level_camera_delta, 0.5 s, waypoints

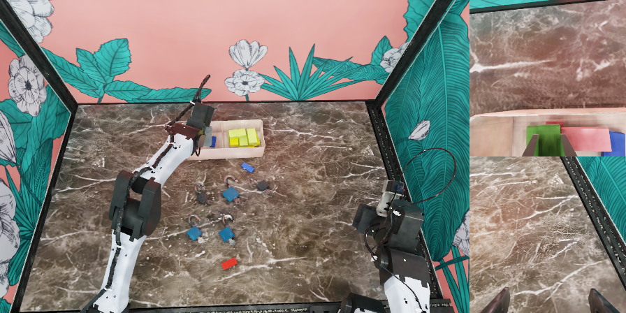R 378 783 279, 20 67 72, 96 0 -27, 68. L -131 879 589, -12 79 60, 99 12 4, 18. Camera 920, 0 87 49, 100 0 0

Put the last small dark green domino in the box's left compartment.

R500500500500500500499 L501497502501499499486
